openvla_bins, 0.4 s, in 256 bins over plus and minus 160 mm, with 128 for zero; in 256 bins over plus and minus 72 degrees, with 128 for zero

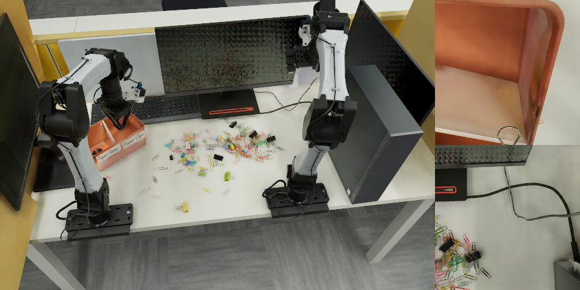R 269 -236 1068, -4 21 98, 99 -9 6, 95. L -326 -71 1146, -5 69 72, 74 51 -44, 31. Camera 977, 0 -64 -76

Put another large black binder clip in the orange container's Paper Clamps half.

128 128 128 128 128 128 255 74 160 155 127 132 126 54
